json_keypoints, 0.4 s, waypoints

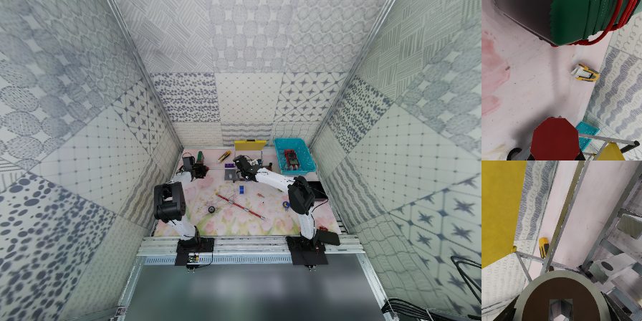R 447 35 158, 79 7 -61, -55 -34 -76, 63. L 454 296 101, 66 -35 -67, 71 0 70, 18. Camera -113 57 887, 63 -1 -77, -1 -100 0
{"right": {"points": [352.3, 26.7, 230.4, 470.3, 49.4, 189.3, 424.5, 21.5, 126.0]}, "left": {"points": [374.8, 337.9, 181.4, 467.4, 296.2, 114.6, 440.4, 296.1, 88.0]}}

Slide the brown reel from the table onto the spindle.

{"right": {"points": [365.6, 17.7, 230.0, 471.5, 41.9, 174.7, 446.9, 35.0, 140.9]}, "left": {"points": [375.1, 339.5, 181.6, 463.0, 299.0, 109.6, 446.3, 299.1, 93.0]}}
